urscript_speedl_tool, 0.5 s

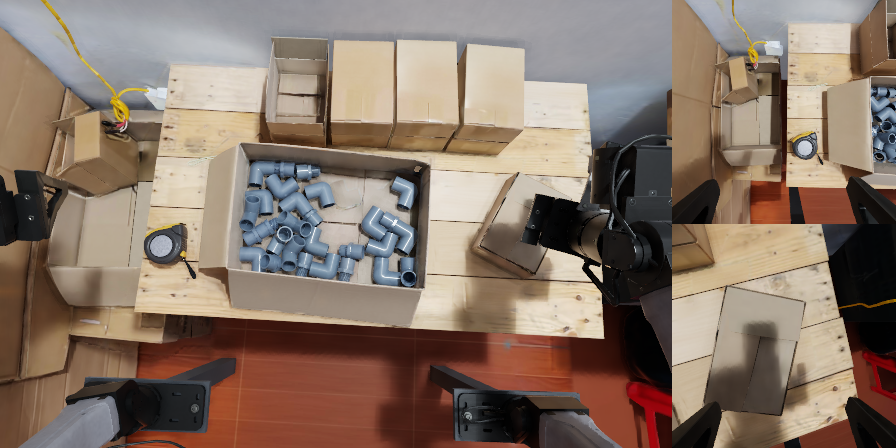R 337 609 126, 21 93 29, 95 -12 -30, 91. L -349 451 136, 1 86 50, 100 0 -3, 92. Camera 753, 0 98 21, 100 0 0

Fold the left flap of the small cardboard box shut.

speedl(in_tool([-0.016, 0.001, -0.035, 0.10, -0.02, 0.05]), a=5) # right
rq_move(0) # right
speedl(in_tool([0.000, 0.000, 0.000, 0.00, 0.00, 0.00]), a=5) # left
rq_move(0) # left
